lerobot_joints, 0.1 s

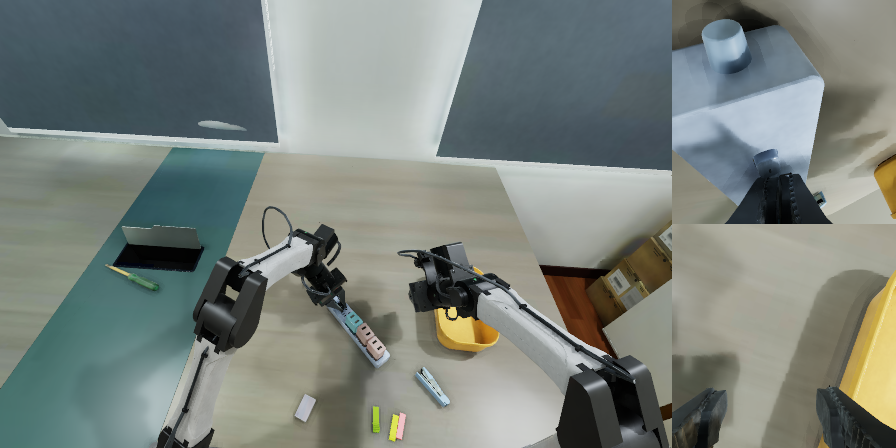R joints 21 91 66 -33 1 2, 374 -171 123, 49 17 -85, 31 -95 -1, 44. L joints -26 131 104 -59 34 -59, 368 29 43, -19 -53 -83, 57 -75 35, 0. Camera -80 39 838, 69 2 -73, 7 -100 3
{"right_j1.pos": 20.7, "right_j2.pos": 90.9, "right_j3.pos": 65.7, "right_j4.pos": -33.1, "right_j5.pos": 0.6, "right_j6.pos": 2.0, "right_grip.pos": 54, "left_j1.pos": -25.5, "left_j2.pos": 131.1, "left_j3.pos": 104.1, "left_j4.pos": -58.8, "left_j5.pos": 34.0, "left_j6.pos": -59.0, "left_grip.pos": 0}

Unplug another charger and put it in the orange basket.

{"right_j1.pos": 26.3, "right_j2.pos": 86.6, "right_j3.pos": 62.8, "right_j4.pos": -30.4, "right_j5.pos": 2.0, "right_j6.pos": 3.8, "right_grip.pos": 55, "left_j1.pos": -25.8, "left_j2.pos": 131.7, "left_j3.pos": 103.7, "left_j4.pos": -58.4, "left_j5.pos": 33.6, "left_j6.pos": -59.4, "left_grip.pos": 0}
